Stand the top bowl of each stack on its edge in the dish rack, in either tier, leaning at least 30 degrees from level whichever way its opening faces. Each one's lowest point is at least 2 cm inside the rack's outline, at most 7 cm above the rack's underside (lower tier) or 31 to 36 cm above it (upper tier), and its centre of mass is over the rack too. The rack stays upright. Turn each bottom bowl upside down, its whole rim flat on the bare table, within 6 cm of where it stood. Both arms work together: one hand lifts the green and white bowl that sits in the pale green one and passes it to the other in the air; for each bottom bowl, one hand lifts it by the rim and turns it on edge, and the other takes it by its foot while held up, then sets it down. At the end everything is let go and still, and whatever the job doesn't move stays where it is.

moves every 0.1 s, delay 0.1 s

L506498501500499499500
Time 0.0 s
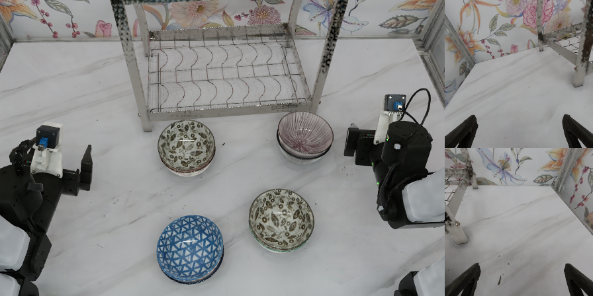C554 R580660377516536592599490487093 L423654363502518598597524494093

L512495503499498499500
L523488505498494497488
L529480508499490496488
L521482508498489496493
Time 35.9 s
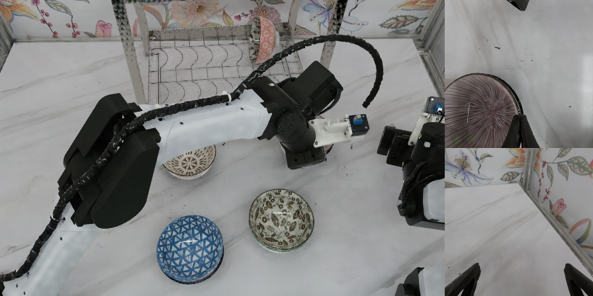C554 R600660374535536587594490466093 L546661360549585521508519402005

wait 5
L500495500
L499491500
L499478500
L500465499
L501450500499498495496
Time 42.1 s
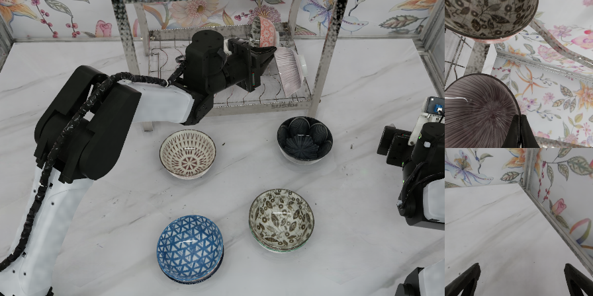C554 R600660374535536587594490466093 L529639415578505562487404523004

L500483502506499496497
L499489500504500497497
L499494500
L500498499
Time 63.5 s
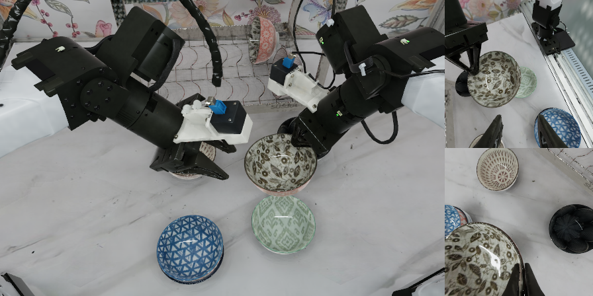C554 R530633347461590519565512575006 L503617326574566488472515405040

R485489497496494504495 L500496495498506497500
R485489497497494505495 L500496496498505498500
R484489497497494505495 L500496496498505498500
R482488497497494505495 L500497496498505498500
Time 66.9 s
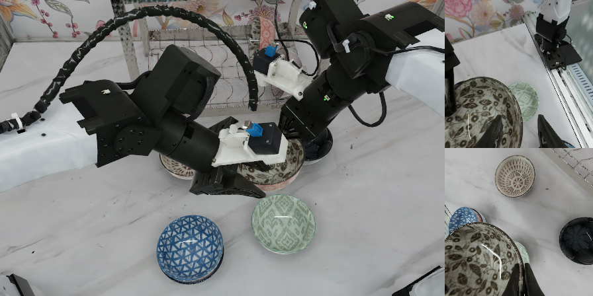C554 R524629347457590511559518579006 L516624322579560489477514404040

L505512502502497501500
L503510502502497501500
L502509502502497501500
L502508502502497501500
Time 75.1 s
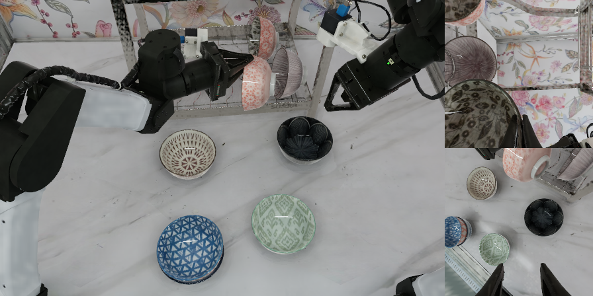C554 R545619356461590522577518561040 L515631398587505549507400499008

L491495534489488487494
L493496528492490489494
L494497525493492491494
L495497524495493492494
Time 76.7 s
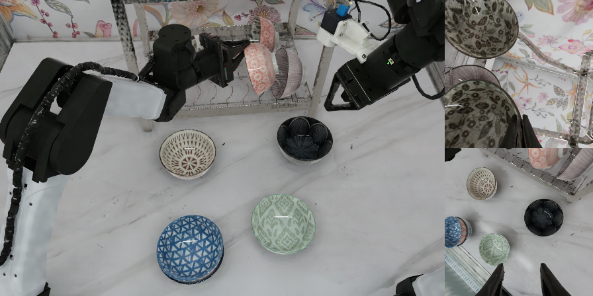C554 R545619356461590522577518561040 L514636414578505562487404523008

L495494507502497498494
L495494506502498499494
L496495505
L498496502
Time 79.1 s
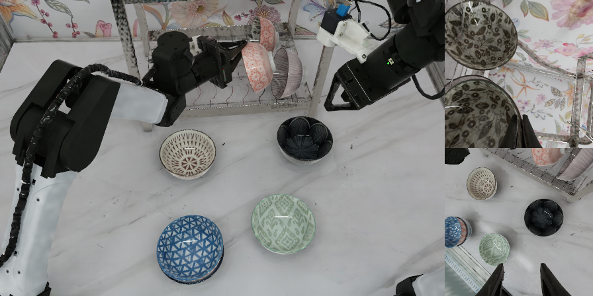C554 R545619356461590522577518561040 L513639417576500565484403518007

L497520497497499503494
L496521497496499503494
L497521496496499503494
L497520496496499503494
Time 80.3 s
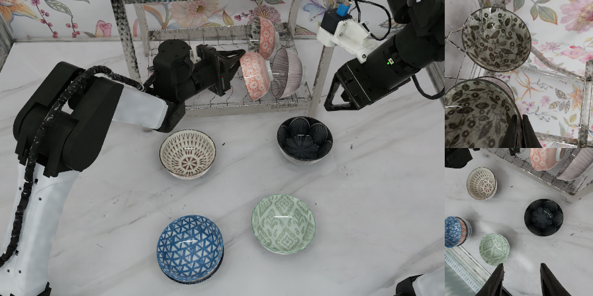C554 R545619356461590522577518561040 L512644417576503565486403521007

L501502499
L500502499
L500502499
L500502499
L500502499
L500502499
L500502500
L500502500
L500502500
L500502500
L500502500
L500502500
hold
L500502500
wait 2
L501502500499499504494
L503502500499499508494
L505502501498499514494
L506501501497500520494
L510500499496501523494
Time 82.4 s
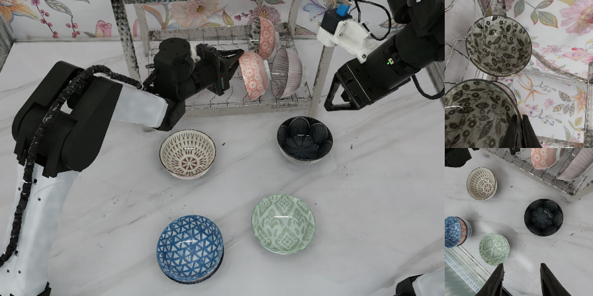C554 R545619356461590522577518561040 L511645418574508567492402520007

L513499497496502524494
L512498495496502519494
L509498495496501516494
L508499494496501515494
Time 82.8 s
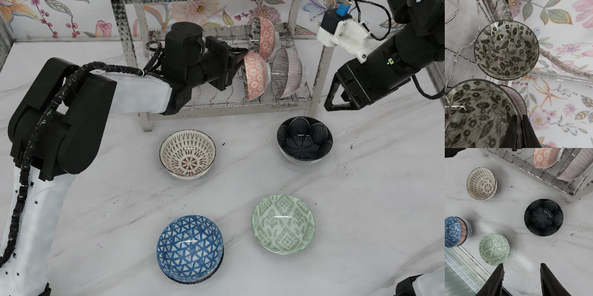C554 R545619356461590522577518561040 L514646419571523567511403521007

L506498494497501511494
L504498494497501508494
L502498493497501505494
L502498494496501504494
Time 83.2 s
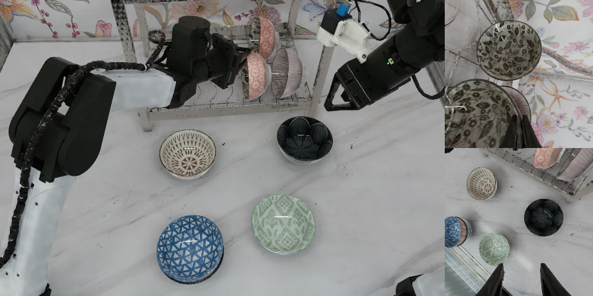C554 R545619356461590522577518561040 L515646419569529567519404521007

L502498494496501503494
L502498494496501503494
L502498494497501502494
L503498494497502501494
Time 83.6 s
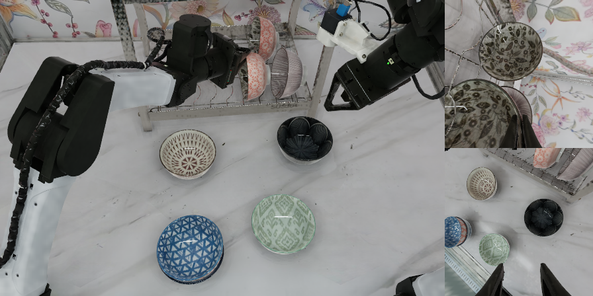C554 R545619356461590522577518561040 L515646419568531567522405522007

L503498495497502500494
L503499496
L502499496
L502499496499501499538
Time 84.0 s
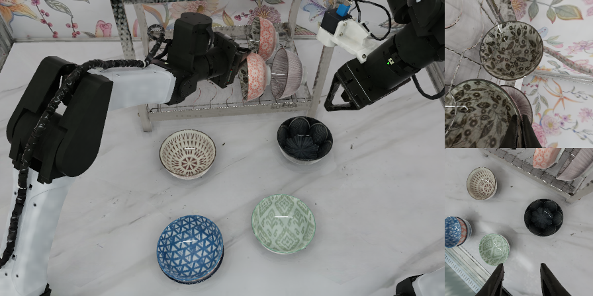C554 R545619356461590522577518561040 L515646419567533566523406523007

L502499496499501499538
L502497498500501498526
L499493503503500497500
L496491506504498497500
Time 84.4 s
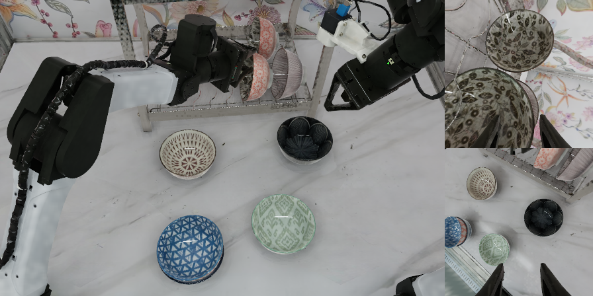C554 R545619356461590522577518561040 L517648416569537563525407527044

L496491506504498498500
L498491506504498498500
L498492505504499498500
L499494504503499499500
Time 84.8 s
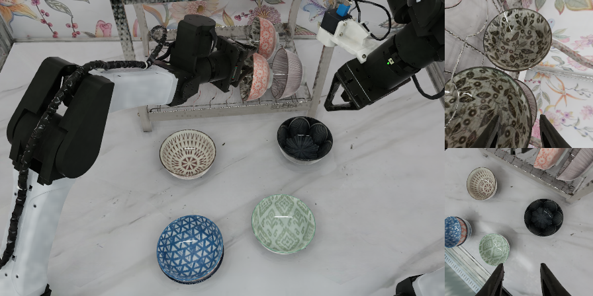C554 R545619356461590522577518561040 L517647416569535563524406526044

L498496503
L498499502
L498500502
L498501502
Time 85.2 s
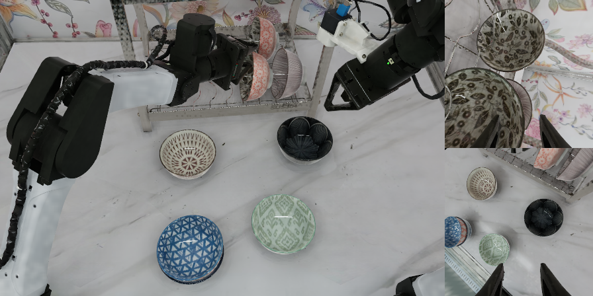C554 R545619356461590522577518561040 L517645416570533564523406524044

L499501501
L499501501
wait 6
L495500499
L491499498
L481500489500500502500
L475501481500500504500
L476501470500500508500
L482499464502501511500
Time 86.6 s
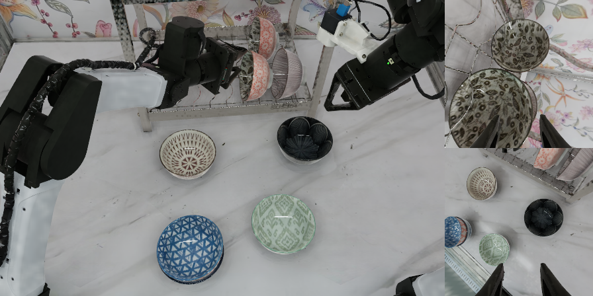C554 R545619356461590522577518561040 L510646413567537564525407527044

L489500467502502511500
L495505463499502514500
L499512458497502517500
L502518453494502519500
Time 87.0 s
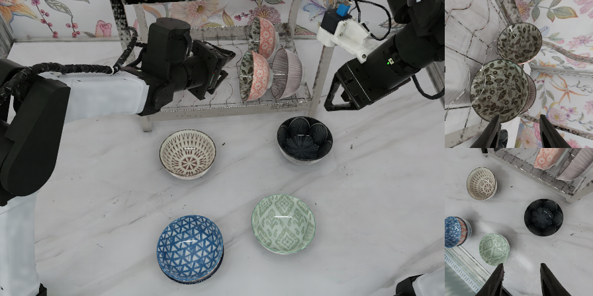C554 R545619356461590522577518561040 L504642404563540566533409523044

L503519450494503521500
L501518451493502522500
L498520454493501521500
L496522452492501522496
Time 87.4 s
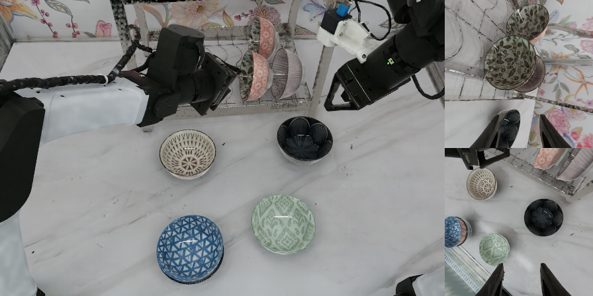C554 R545619356461590522577518561040 L506640390558550564548415523044

L494523450492501523500
L493524452492501523500
L493523451492501523500
L491523450492501524500
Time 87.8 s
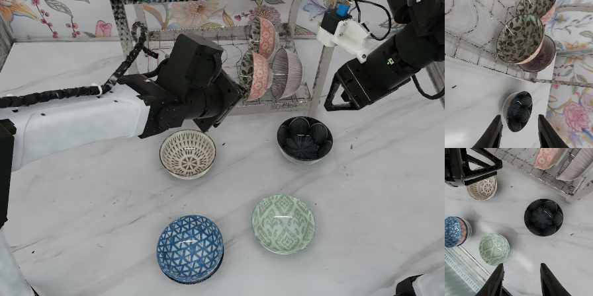C554 R545619356461590522577518561040 L507639377551561561561425524041

L490523452492500524500
L488521451492500524500
L487518451493500524500
L487514454494499523500
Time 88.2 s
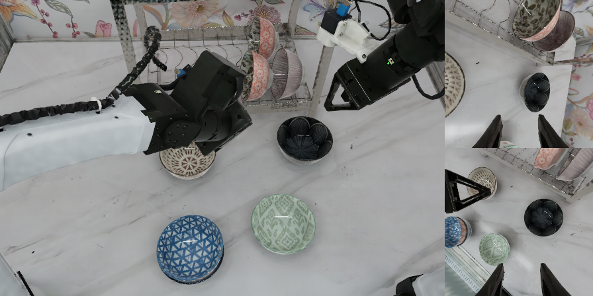C554 R545619356461590522577518561040 L507642362540572556575439525041

L488509454495499522500
L487507454496499523500
L485508455496499522500
L483508454496498523500
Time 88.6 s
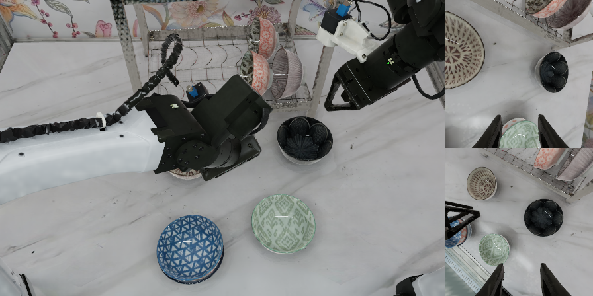C554 R545619356461590522577518561040 L508643348529580553585453524041

L481509453496498524500
L481508454497498524500
L479511454497498525500
L477515455497498527500
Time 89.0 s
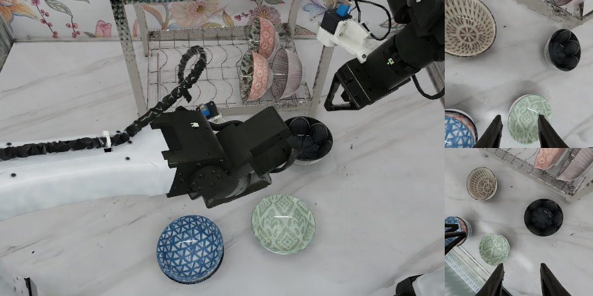C554 R545619356461590522577518561040 L508640334520584551591465521041

L476518459497498528500
L477520471498497524500
L476518476499497523500
L477515479499497522500
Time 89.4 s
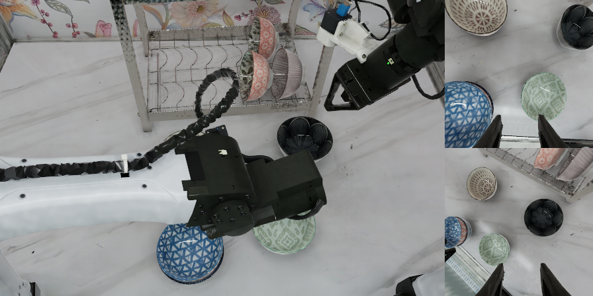C554 R545619356461590522577518561040 L506641322509587548596479520041

L480513480500498521500
L482513480500499520500
L481513484500499520500
L481512487501499519500
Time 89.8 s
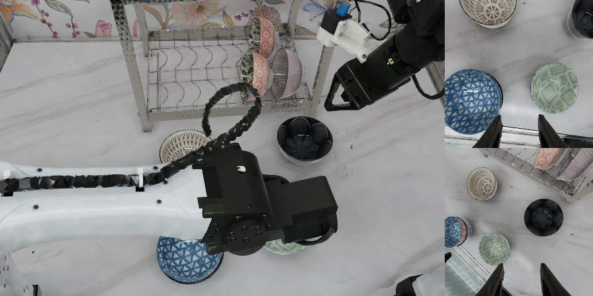C554 R545619356461590522577518561040 L505642316502588547597487520041

L482512492501499517500
L482512492501499516500
L483511491501499517500
L485510489501500517500
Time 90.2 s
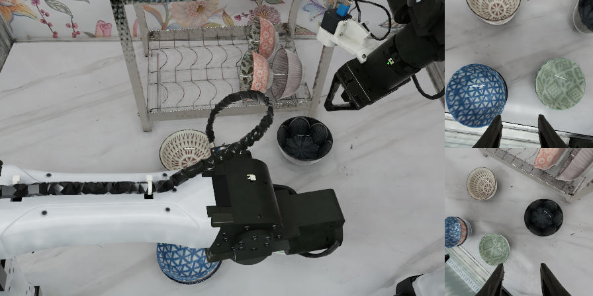C554 R545619356461590522577518561040 L505642313498588547598491520041

L485511490501500517500
L484511493502499516500
L483511496502499515500
L484510498502499514500
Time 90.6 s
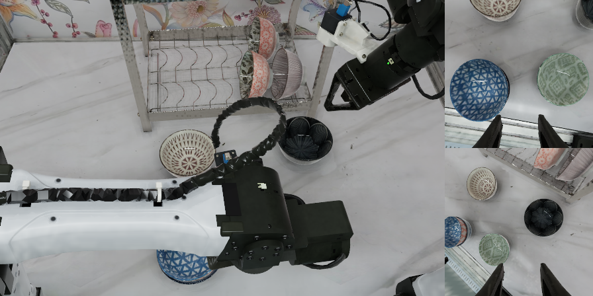C554 R545619356461590522577518561040 L505642311495588546598495520041

L485510498502499514500
L485510498502500514500
L485510499502500513500
L486509499501500512500
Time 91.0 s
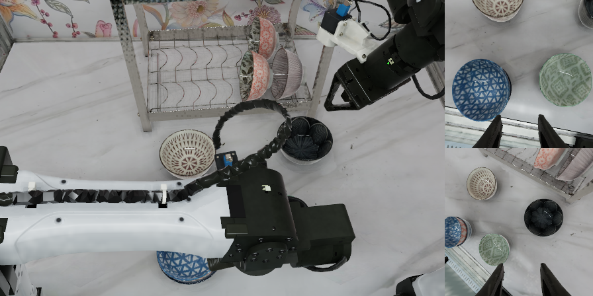C554 R545619356461590522577518561040 L504643311493588547598497520041

L487505499501500509500
L490501499500500506500
L494500499500500503500
L497500500
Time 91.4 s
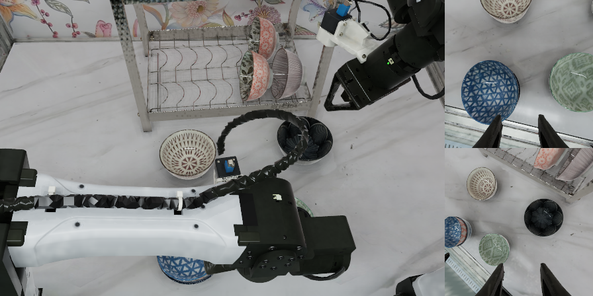C554 R545619356461590522577518561040 L501644310486587548598505520041

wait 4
L501503501
L501506503
L502513505499500498500
L502519508498500497500
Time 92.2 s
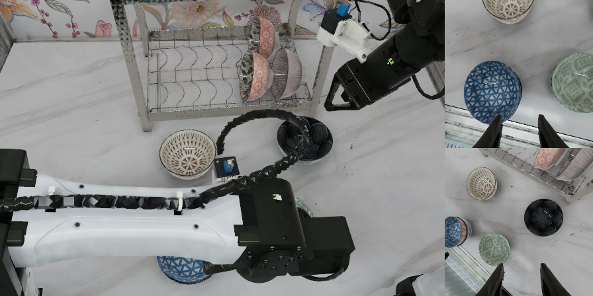C554 R545619356461590522577518561040 L501644310485587548598505520041

L502523509498501496500
L504522511497501495500
L504519510497501494500
L504517508497501494500
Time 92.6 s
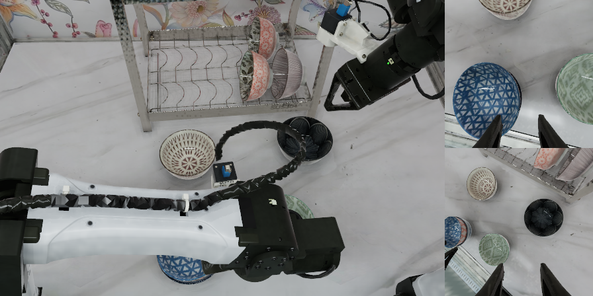C554 R545619356461590522577518561040 L500651313485587548598505520041

L502515506497501496500
L501513504497501496500
L501509503497501497500
L499508502497501497500
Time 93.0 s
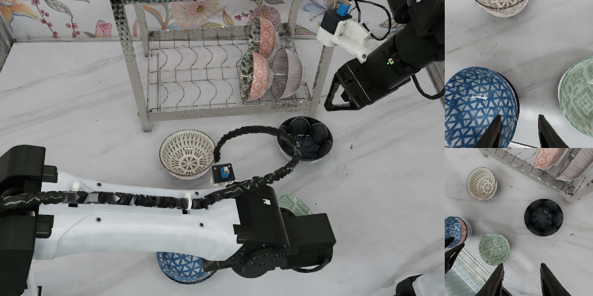C554 R545619356461590522577518561040 L500656315486587547598504520041

L499507503497500498500
L497509503497500498500
L498507502497500498500
L497509502497500499500
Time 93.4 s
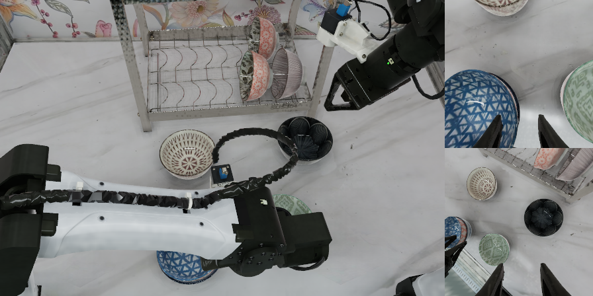C554 R545619356461590522577518561040 L500658316486587547598504520041

L498508501497500499500
L498507501497500499500
L498506500497500499500
L499505500497500499500
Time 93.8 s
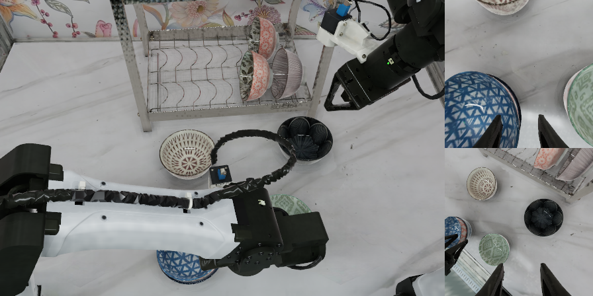C554 R545619356461590522577518561040 L499659317486587547598504521041

L499504500497500499500
L498504500497500499500
L498504500497500499500
L499504499497500499500
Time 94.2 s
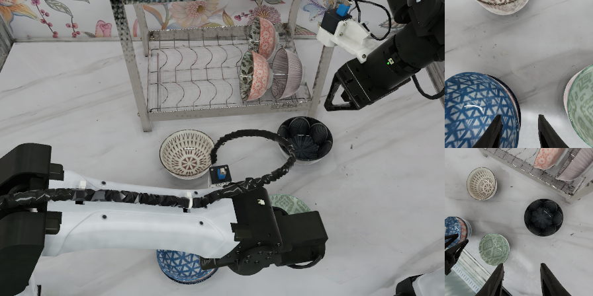C554 R545619356461590522577518561040 L499660317486587547598504521041

L500501498
L501500498
hold
L500498500
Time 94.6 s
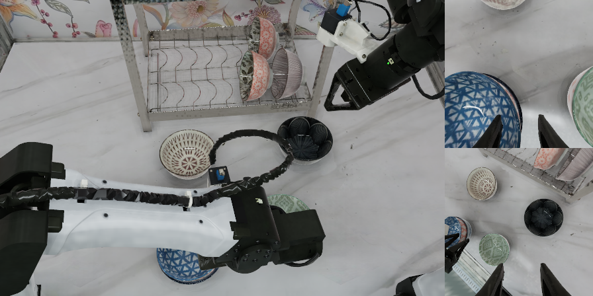C554 R545619356461590522577518561040 L499661317487588545598505520041

L500497500
L500497500
L500497500
L500497501
hold
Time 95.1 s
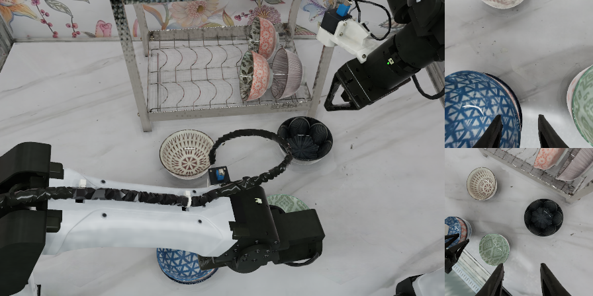C554 R545619356461590522577518561040 L499661316487589545598504520041

hold
hold
hold
L500500500500500500460
L500500500500500500460
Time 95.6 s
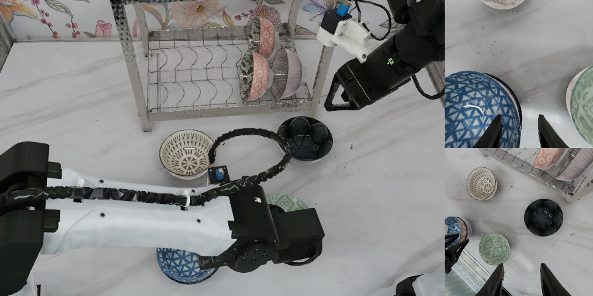C554 R545619356461590522577518561040 L499661317487589545598504520029

L500500500500500500483
L501500500501500500495
L501500500501500500495
L500500500501500500495
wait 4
L500495501
L500491501
L500478501
L500465502
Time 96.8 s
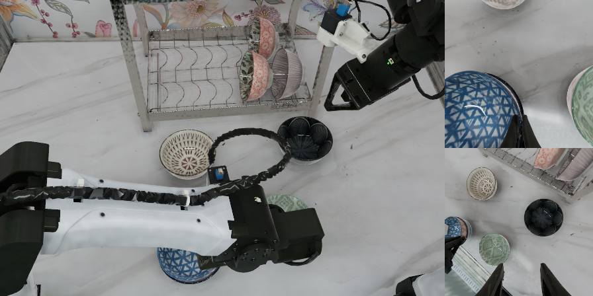C554 R545619356461590522577518561040 L499661316487589544598504520006

L497452506500500497495
L493446509499499494495
L482451517498498492495
L476458523497498491495
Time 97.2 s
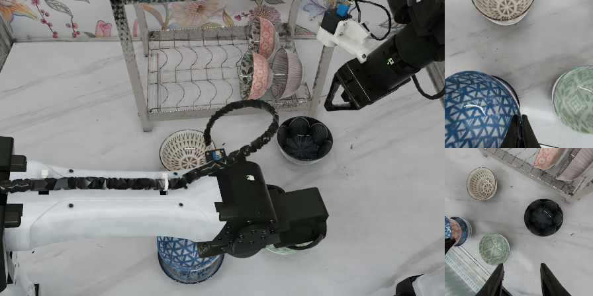C554 R545619356461590522577518561040 L499649318491589545598498522006

L473469527496498491495
L473478528495499491495
L477487524495501492495
L480490524495502491495
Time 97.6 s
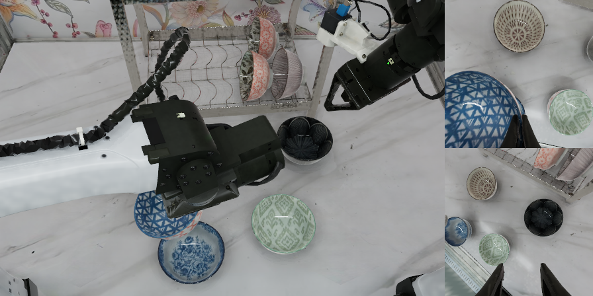C554 R545619356461590522577518561040 L489637328497590543595489529006

L483490526496502488495
L483488530497502486495
L492490522499503489495
L494490522500504488495
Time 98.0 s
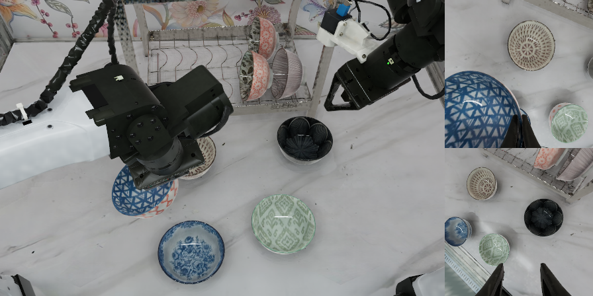C554 R545619356461590522577518561040 L478635337503592539592482535006

L493491525500504487495
L487491531499502484495
L492489527501502486495
L495489526502504485495
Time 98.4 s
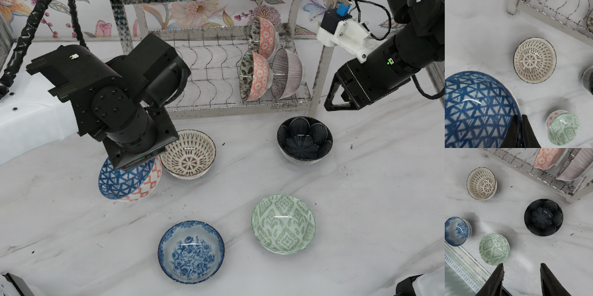C554 R545619356461590522577518561040 L470633344509592537588475540006

L494489528502504484495
L489488534502503482495
L493488529504503485495
L496486529505505485495
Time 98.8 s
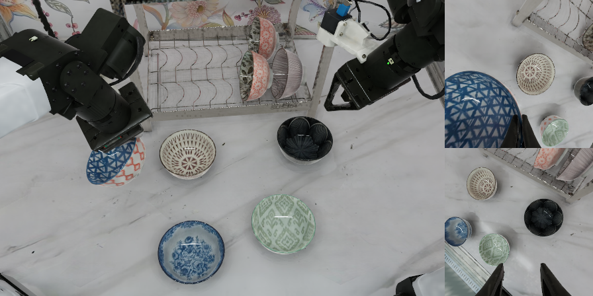C554 R545619356461590522577518561040 L462633352517592535583467545006

L495486531505505483495
L489485537505504481495
L494486534506503485495
L497486536507505485495
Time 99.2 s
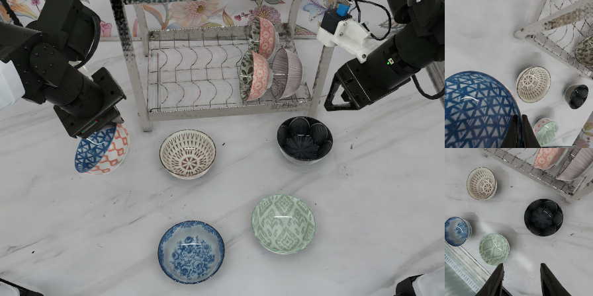C554 R545619356461590522577518561040 L454632358525590535577459548006

L497483540508505483495
L490480547509503480495
L493480543510503484495
L496479543511504483495
